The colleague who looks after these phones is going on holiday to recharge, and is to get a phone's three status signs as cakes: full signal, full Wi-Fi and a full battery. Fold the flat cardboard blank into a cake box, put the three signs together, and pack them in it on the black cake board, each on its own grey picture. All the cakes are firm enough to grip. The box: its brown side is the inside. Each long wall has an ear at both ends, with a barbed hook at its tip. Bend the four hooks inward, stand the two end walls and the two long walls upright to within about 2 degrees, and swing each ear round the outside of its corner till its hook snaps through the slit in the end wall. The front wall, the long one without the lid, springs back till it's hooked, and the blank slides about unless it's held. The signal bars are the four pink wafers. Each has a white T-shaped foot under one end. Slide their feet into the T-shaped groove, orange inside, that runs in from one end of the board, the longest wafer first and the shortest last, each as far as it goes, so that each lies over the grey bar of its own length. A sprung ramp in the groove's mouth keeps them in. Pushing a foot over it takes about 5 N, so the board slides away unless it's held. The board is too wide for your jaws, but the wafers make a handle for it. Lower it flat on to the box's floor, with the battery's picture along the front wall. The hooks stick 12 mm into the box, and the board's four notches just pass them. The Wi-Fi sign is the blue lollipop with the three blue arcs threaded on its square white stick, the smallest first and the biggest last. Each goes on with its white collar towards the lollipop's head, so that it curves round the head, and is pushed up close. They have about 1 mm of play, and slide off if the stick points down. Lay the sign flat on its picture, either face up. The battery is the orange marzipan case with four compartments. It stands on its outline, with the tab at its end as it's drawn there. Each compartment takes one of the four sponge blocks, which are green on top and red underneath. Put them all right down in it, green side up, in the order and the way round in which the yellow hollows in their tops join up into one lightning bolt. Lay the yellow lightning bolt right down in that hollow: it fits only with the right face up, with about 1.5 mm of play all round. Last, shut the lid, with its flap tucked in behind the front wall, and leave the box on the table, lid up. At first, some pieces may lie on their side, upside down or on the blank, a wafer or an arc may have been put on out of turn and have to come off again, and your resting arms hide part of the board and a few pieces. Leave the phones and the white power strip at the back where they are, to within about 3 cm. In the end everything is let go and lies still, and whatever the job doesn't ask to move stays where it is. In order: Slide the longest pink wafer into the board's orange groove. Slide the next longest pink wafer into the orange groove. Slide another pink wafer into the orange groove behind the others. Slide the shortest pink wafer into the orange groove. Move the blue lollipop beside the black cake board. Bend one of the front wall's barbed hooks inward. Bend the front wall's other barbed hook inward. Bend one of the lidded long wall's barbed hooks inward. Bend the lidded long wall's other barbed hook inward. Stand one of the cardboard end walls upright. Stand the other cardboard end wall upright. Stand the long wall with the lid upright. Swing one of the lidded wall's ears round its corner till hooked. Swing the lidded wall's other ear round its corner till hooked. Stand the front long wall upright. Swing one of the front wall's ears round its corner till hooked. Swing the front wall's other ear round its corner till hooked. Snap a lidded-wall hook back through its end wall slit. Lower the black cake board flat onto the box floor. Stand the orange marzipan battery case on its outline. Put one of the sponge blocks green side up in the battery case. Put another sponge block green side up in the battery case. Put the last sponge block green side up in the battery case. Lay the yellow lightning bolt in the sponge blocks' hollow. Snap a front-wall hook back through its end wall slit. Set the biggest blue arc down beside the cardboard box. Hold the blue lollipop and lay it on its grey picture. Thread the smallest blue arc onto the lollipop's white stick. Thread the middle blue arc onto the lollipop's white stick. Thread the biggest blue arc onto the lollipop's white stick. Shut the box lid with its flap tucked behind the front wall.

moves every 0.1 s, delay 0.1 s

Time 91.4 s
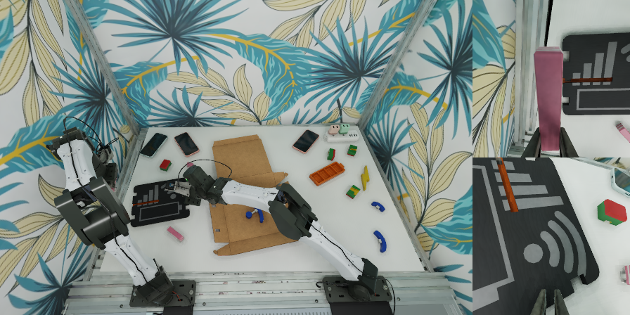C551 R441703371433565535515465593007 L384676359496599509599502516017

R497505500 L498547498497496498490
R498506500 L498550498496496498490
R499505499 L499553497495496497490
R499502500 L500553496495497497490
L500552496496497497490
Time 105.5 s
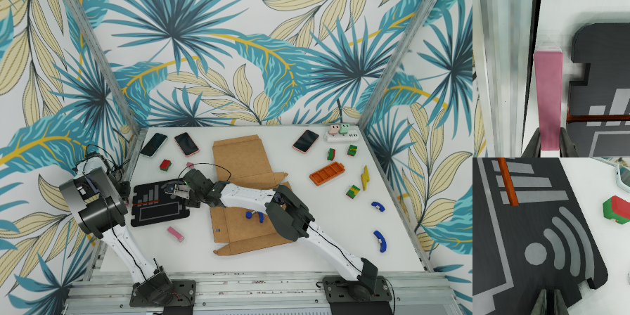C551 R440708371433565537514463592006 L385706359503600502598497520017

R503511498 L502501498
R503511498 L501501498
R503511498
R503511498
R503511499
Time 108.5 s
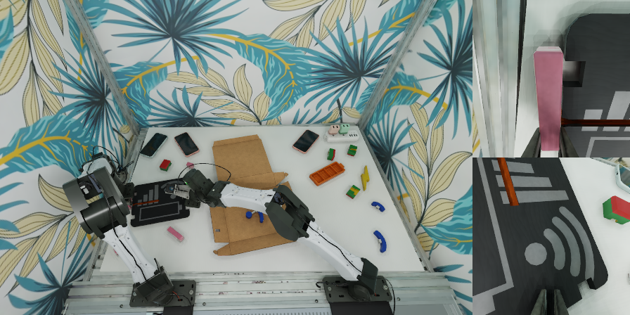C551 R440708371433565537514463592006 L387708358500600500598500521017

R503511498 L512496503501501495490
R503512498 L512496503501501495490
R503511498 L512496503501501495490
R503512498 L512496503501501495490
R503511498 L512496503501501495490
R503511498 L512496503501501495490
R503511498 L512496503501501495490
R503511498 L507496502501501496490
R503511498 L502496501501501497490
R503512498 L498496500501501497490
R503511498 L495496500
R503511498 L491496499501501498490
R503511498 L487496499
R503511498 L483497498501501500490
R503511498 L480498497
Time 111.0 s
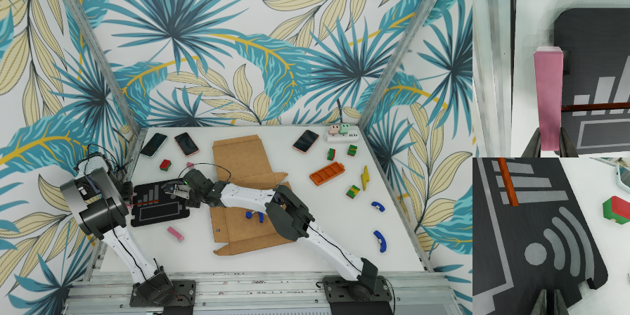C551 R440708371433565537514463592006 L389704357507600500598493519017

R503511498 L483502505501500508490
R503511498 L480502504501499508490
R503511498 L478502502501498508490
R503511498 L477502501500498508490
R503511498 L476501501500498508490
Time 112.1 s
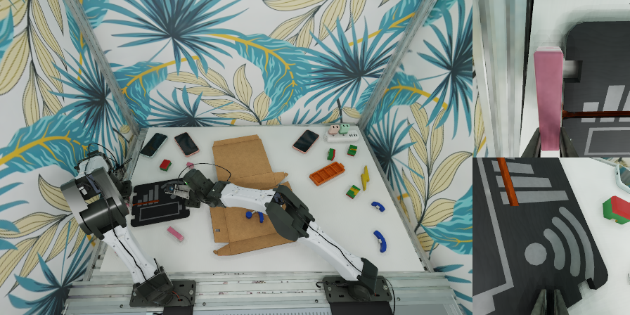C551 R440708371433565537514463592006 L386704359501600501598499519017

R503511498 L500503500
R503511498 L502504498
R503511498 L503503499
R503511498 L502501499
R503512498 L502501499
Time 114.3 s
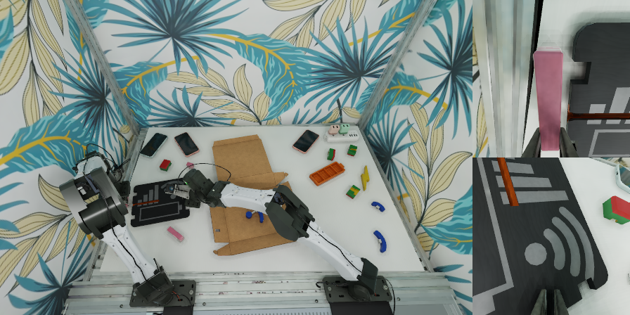C551 R440708371433565537514463592006 L385705358502600501598498520017

R503511499 L504502501
R503511498 L502500501
R503511498
R503511498
R503511498
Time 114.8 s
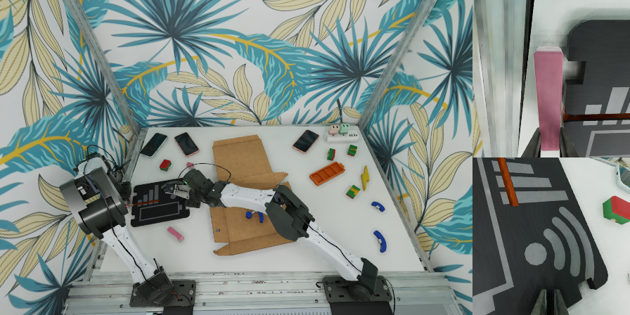C551 R440708371433565537514463592006 L386706358504600502598496520017

R503511498
R503511498
R503511498
R503511498
R503511498
R503511498
R503511498 L500498500
R503511498 L500498500
R503511498 L500497500
R503511498 L499497500500500501490
R503511498 L500497500
R503511498 L499497500
R503511498 L499498499
R503511498
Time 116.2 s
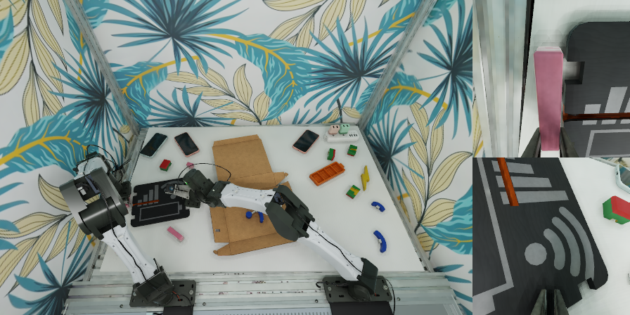C551 R440708371433565537514463592006 L386705359504600503598496519017

R503511498
R503511498
R503511498
R503511498
R503511498
R503511498
R503511498
R503511498
R503511498
R503511498 L502500501
R503511498 L503500502
R503511498 L505501502
R503511498 L506501502
R503511498 L507502501
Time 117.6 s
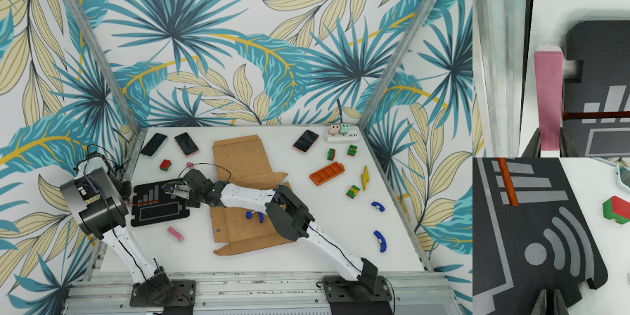C551 R440708371433565537514463592006 L386705359503600502598497519017

R503511498 L507503501
R503511498 L507504500
R503511498 L507504501
R503511498 L507504501
R503511498 L506504502501498499490
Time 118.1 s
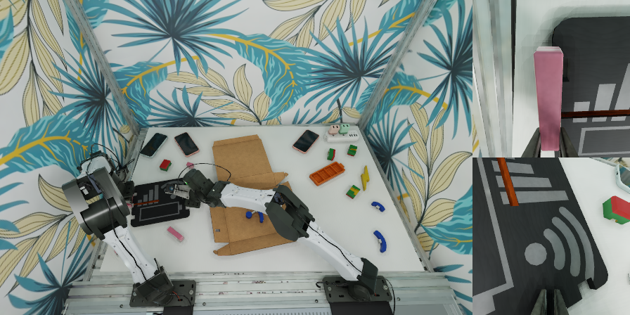C551 R440708371433565537514463592006 L389705359504600501598496518017

R503511498 L504503503
R503511498 L503503503
R503511498 L502503503
R503511498 L502503503
R503511498 L502503502
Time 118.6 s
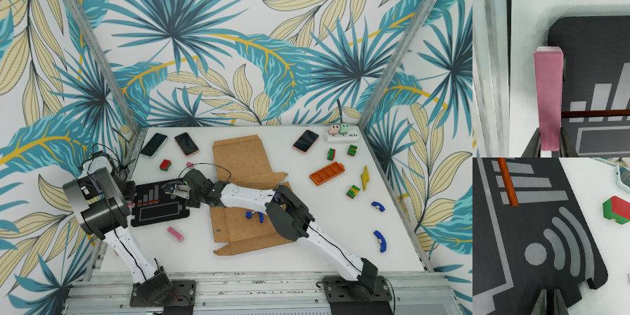C551 R440708371433565537514463592006 L390705359504600501598496519017

R503512498 L502503502
R503511498 L502503502
R503511498 L502503502
R503511498 L502503502
R503511498 L502503502
R503511498 L502503502
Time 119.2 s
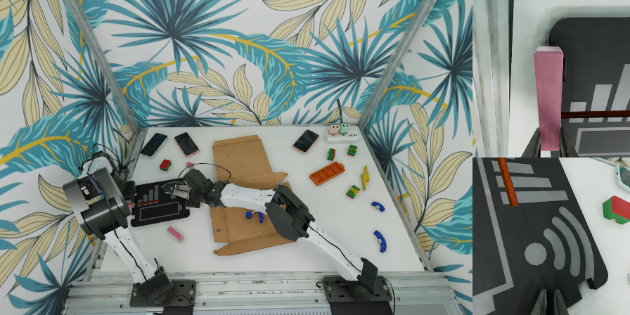C551 R440708371433565537514463592006 L390705359503600502598496520017

R503511498 L502503502
R503511498 L502503502
R503511498 L498503501
R503511498 L494502500
R503511498 L491501499499501500490
R503511498 L488501500
R503511498 L486501501
R503511498 L483501501
R503511498 L483503499
R503511498 L484504498
R503511498 L486504497
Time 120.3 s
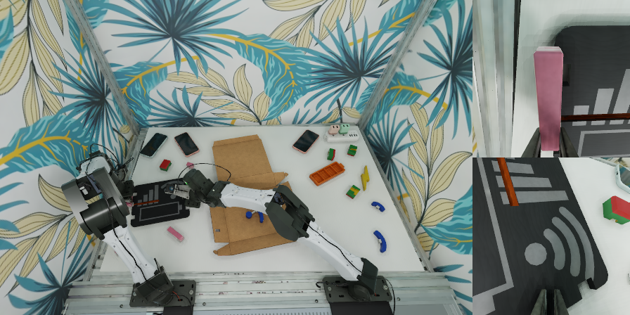C551 R440708371433565537514463592006 L388705360505600504598495520016

R503511498 L486504497498501502490
R503511498 L487504497498500502490
R503511498 L487504497498500503490
R503511498 L488504496497500502490
R503511498 L488504496497500502490
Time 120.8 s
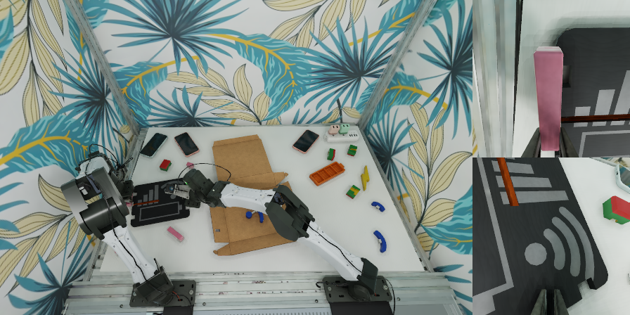C551 R440708371433565537514463592006 L388705360505600505598494519017

R503511498 L488503496497500502490
R503511498 L491503496498500502490
R503511498 L496502496
R503511498 L500497499
R503511498 L502496500
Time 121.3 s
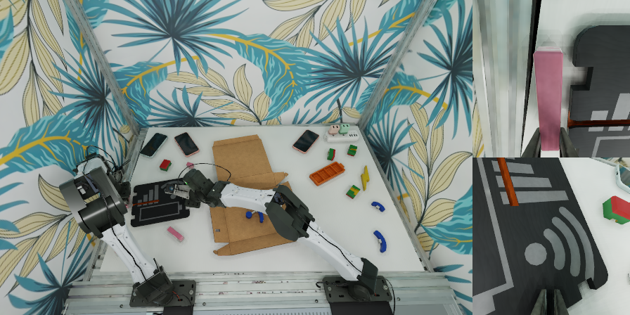C551 R440708371433565537514463592006 L385707359503600502598496520016

R503512498 L502497500
R503511498 L502497500
R503511498 L502497500
R503511498 L503497500
R503511498 L502497500
R503511498 L502497500
R503511498 L501497500
R503511498 L501497500
R503511498 L501497500
R503511498 L501497501
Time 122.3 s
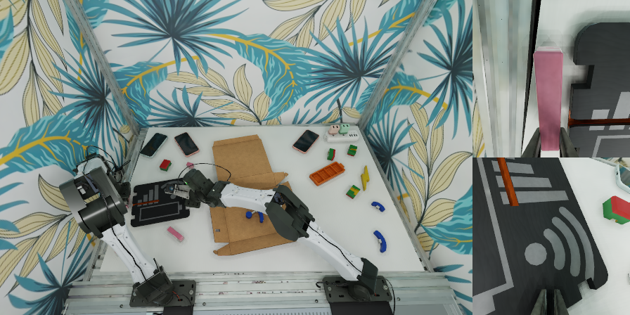C551 R440708371433565537514463592006 L385707359503600502598496520017

R503511498 L501497501
R503511498 L500498501
R503511498
R503511498
R503511498
R503511498 L503499500
R503511498 L505499501
R503511498 L506498500
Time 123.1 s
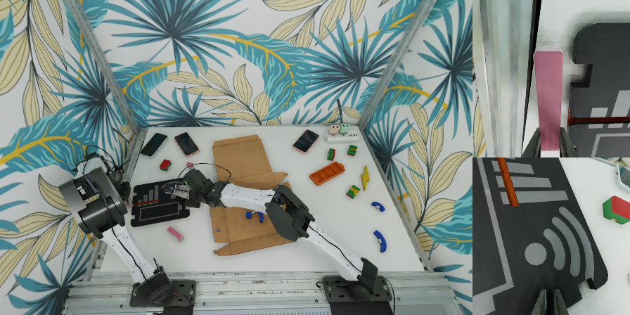C551 R440708371433565537514463592006 L385706359503600502598497520017

R503511498 L508500499
R503512498 L507501498
R503511498 L505503497
R503511498 L504504497
R503511498 L503504497
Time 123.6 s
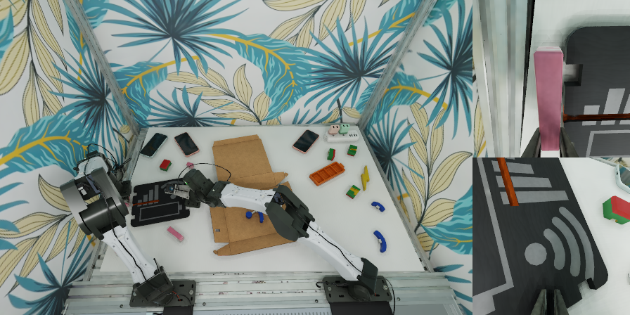C551 R440708371433565537514463592006 L386705359502600503598497518017

R503511498 L503504497
R503511498 L502503498
R503511498 L502502500
R503511498
R503511498
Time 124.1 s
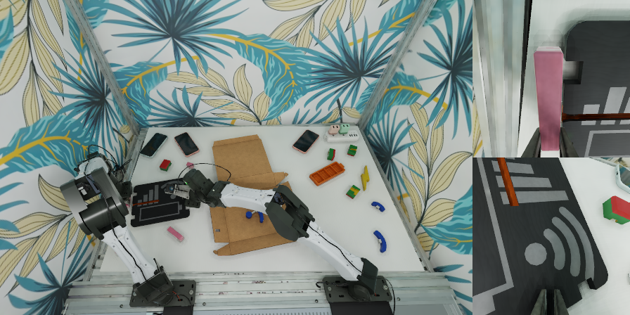C551 R440708371433565537514463592006 L386706359503600502598497520017

R503511498
R503511498
R503511498
R503511498
R503511498
R503511498 L501501501
R503511498 L502502501
R503511498 L502502501
R503511498 L502502502
R503511498 L502502502
R503511498 L503502502
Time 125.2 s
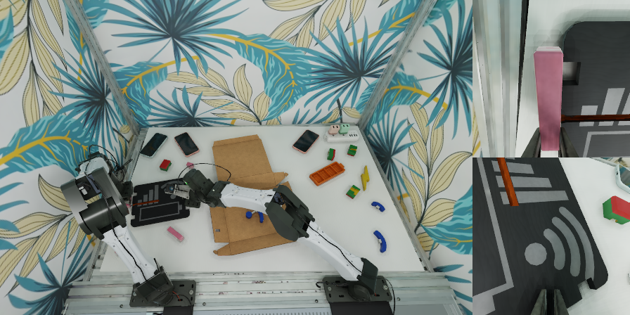C551 R440708371433565537514463592006 L387706359503600502598497520017

R503511498 L503502502
R503511498 L504502502
R503511498 L504502502
R503511498 L505502502
R503511498 L506501502
R503512498 L506501502
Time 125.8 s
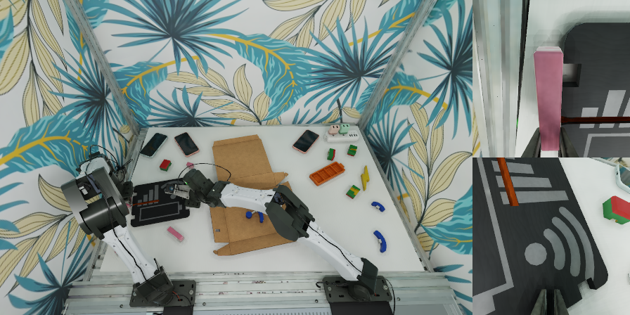C551 R440708371433565537514463592006 L387706359502600502598497520017

R503511498 L506501501
R503511498 L506501501
R503511498 L506500501
R503511498 L505500501
R503511498 L502498501
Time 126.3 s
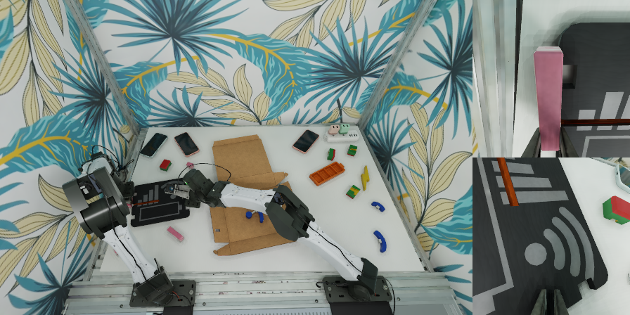C551 R440708371433565537514463592006 L388707359502600502598498520017

R503511498 L498498499
R503511498 L497498499
R503511498 L497498499
R503511498 L497498500
R503511498 L498498500
R503511498 L498498500
R503511498 L498498500
R503511498 L498498500
R503511498 L498498500
R503512498 L502502499499500500504
R503512497 L505505498498500498500
R503513496498499498500 L508507496497501497500
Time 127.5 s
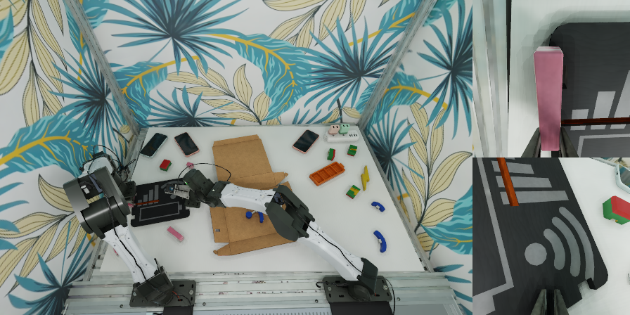C551 R440708371433565537514463592006 L390707360504600502598496519017

R503513496498499498500 L511510494496501496500
R503514495498499497500 L513513493495501495506
R503514495498499497500 L516516491494500494500
R503514495498499497500 L519518490493500493500
R503515494497499497500 L521521488492501492500
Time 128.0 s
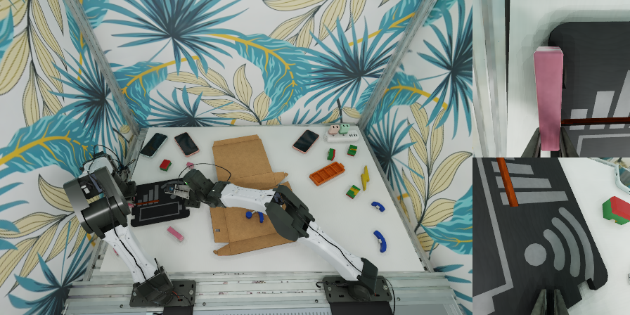C551 R440708371433564537514463592006 L390707360504600502598496519017

R503515494497499497500 L523521488492501491500
R503515494497499497500 L527521488492501490500
R503515494497499497500 L531521488493502488500
R503515494497499497500 L535521488493502487500
R503515494497499497500 L538521490493502487500
R503515494497499497500 L541521490493502487500
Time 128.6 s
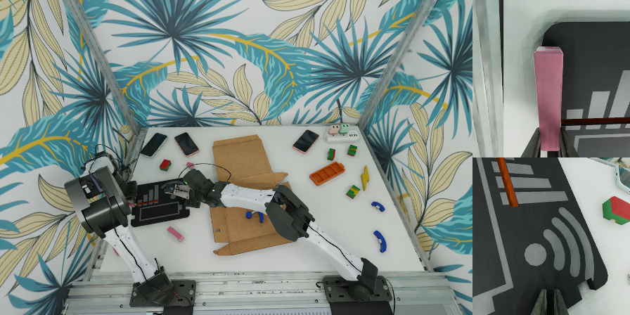C551 R440708371433564537514463592006 L391707360504600502598496519017

R503515494497499497500 L542521491493501488500
R503515494497499497500 L540520490493501488500
R503515494497499497500 L539520490493501489500
R503515494497499497500 L539520491494501489500
R503515494497499497500 L535520490494501489500
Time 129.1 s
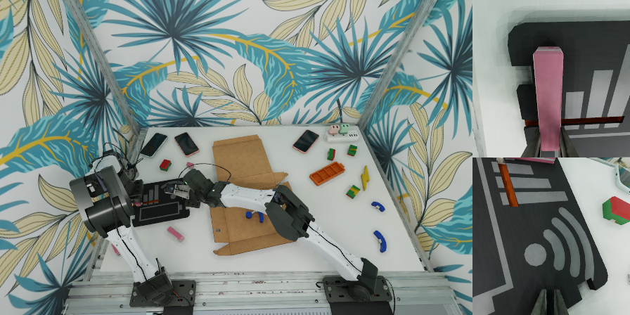C551 R440708371433564537514463592006 L397707361505600501598495518017

R503515494497499497500 L530520489494500489500
R503515494497499497500 L522517490494500492500
R503515494497499497500 L517514491495500494500
R502513496498499498500 L513512493496500496504
R502512497 L509509494497500498500
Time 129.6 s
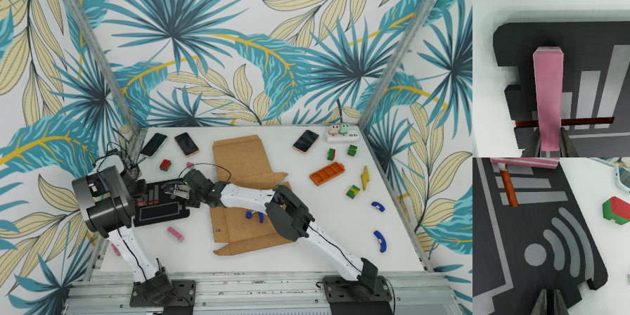C551 R440708371433564537514463592006 L399707361505600501598494519017

R501510498499499499500 L506507495498500500490
R501509499 L502504496498500502490
R500508501500500500500 L498502498499500504490
R500507502 L494499499500499505490
R500507502 L494499499500499505490
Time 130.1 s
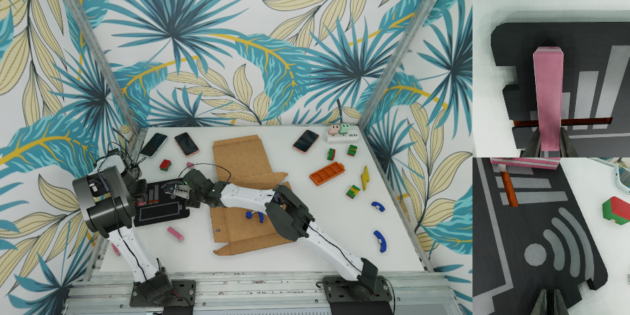C551 R440708371433564537514463592006 L400707362505600501598495520016

R500508501 L495499499500499504490
R500508501 L496499500500500504490
R500508501 L496499500500500504490
R500508501 L496499500500500504490
R500508501 L495499499500500504490
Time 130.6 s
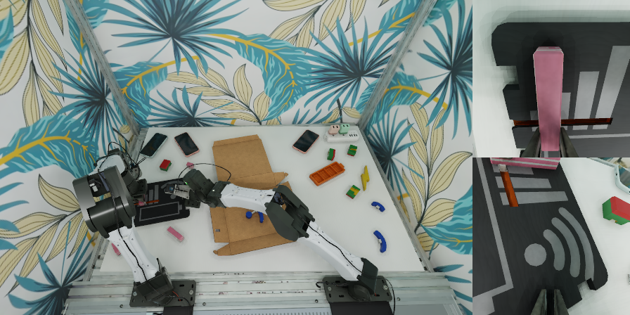C551 R440708371433564537514463592006 L400707362504600501598496520016

R500508501 L495500499500500503490
R500508501 L496500500
R501508501 L497500500
R501507501 L498500500
R501507501
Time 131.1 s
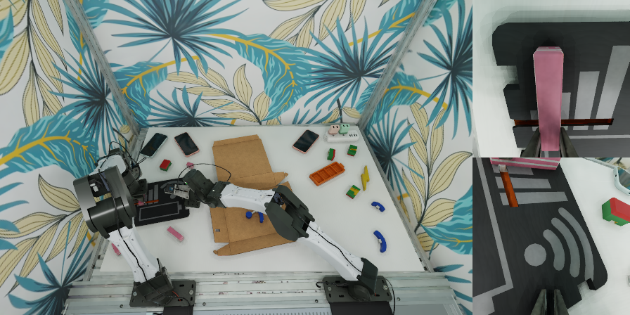C551 R440708371432564537515462591006 L399707362502600501598498520016

R501507501
R501507501
R502507501 L499500500500500500514
R501507501 L500500501500500500509
R502507501 L500500501500500500506
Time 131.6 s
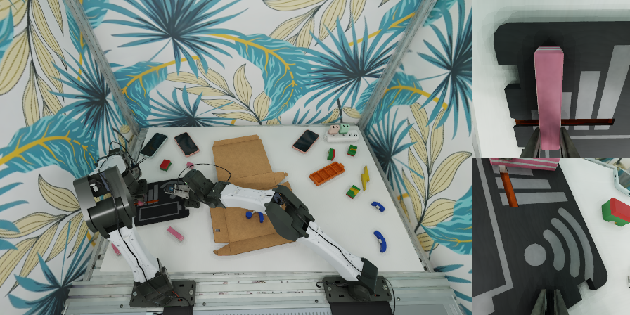C551 R440708371432563537515462591006 L399707362501600501598499520022

R502507501 L502503501
R502507501 L503490500
R502507501 L503475500
R502495501 L503475500
R502484500 L503482499
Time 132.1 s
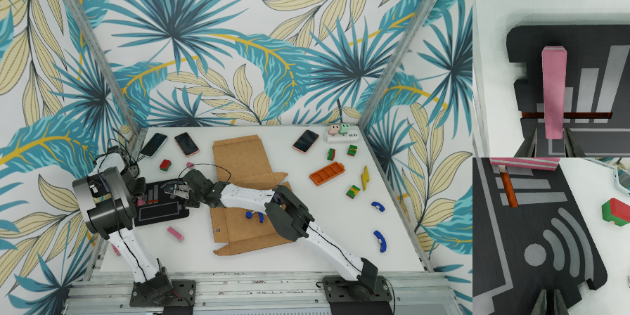C551 R440708371432563537515462591006 L398702362499600501598501520025

R502473500 L505493495
R502462500 L505500494497500497500
R501463501 L504501496498500498500
R498463502502500503500 L503501497
R496464503503500505500 L503501499
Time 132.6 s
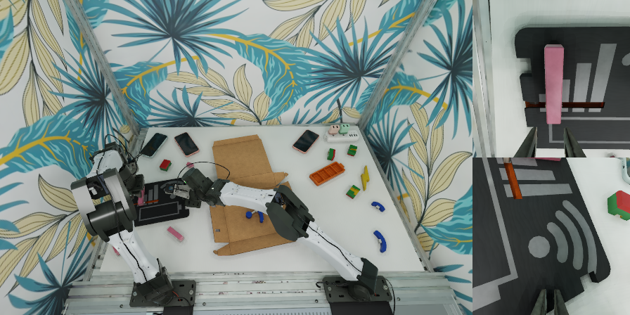C551 R441708370436569535512465593006 L398699362499600501598501520025

R495463504504500506500 L502501499
R495463504503500506500 L502501500
R494463504503500506500 L502501501
R495464504503500506500 L501501501
R495464504504500506500 L501501501
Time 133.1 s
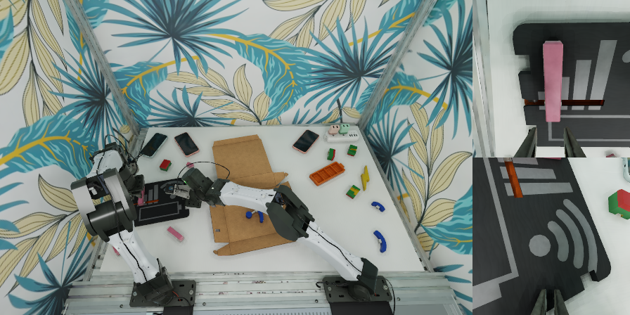C551 R442708370437570534512465593006 L399699361500600500598500520025

R493466505504500507500
R491466506505500508500
R489467507505500509500
R490470507505500509500
R490476507505500508500
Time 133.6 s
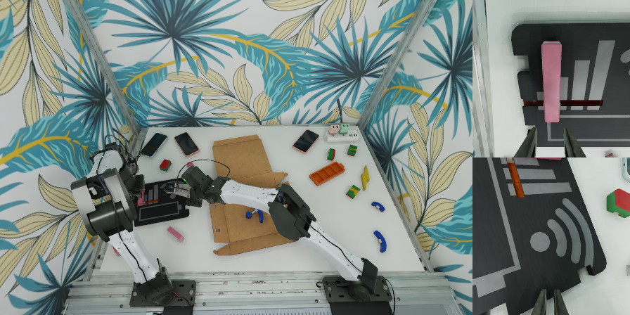C551 R443705369437570534512465593006 L399699361500600501598500520025

R492485505503500506500
R496496503502500503500
R498501501
R499503501
R501505500
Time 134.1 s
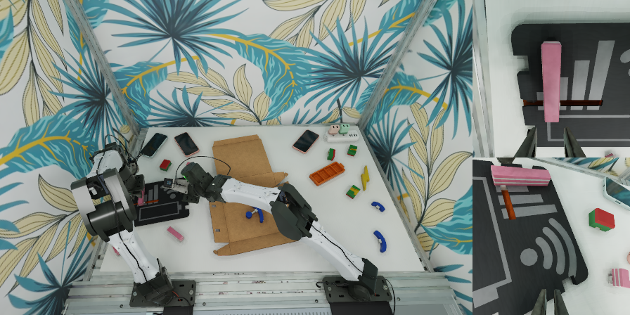C551 R440699371433564537514463592006 L399699361500600501598500520025

R501505500
R501505499
R501505499
R501505500
R501505499
R501505499
R501505499
R508504499499502499500
R514503498498503499500
R521499497497505499500
R521483500498506503500
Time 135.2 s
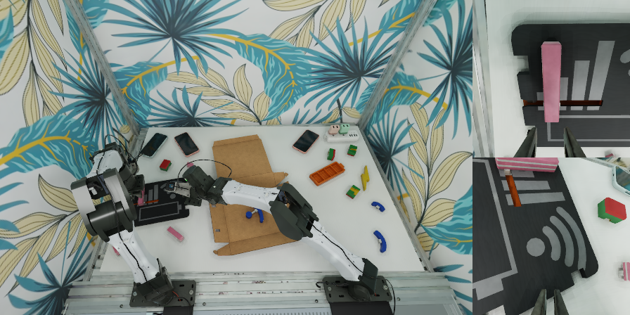C551 R443704369436568535513465593006 L399699361500600501598500520025

R523470502499508506500 L503491498500499500500
R526466502499510507500 L506481496500498500500
R533469502499512506500 L515482489500493500500
R537474501498513505500 L523483482502489501500
R542477499497514505500 L534487471503483501505
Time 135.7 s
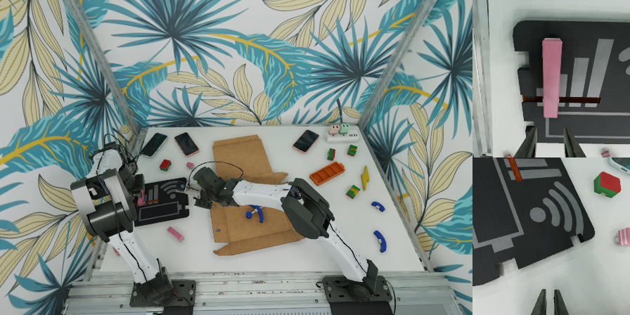C551 R456701366439570537520468593006 L400697360500600500597499524025

R545478498496515505500 L540492465503479501505
R551477497495516505500 L543494464504475502506
R554476497495517505500 L544496464504472503500
R560476495494519504500 L547497461505469503506
R565477494494520504500 L547497459505466504505
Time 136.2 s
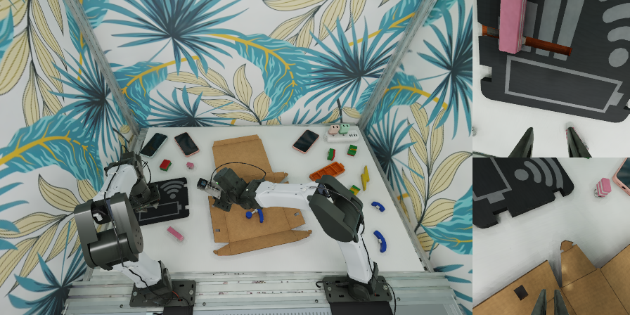C551 R474697363445573541533474591006 L417695347500600502590499543032

R571479492493521503500 L548498456504463504507
R575482490492521502500 L547499454504461504505
R578484489491522501500 L533510462502466504500
R580487487490522500500 L518521471500471504500
R581490484489522499500 L502519484499479504500
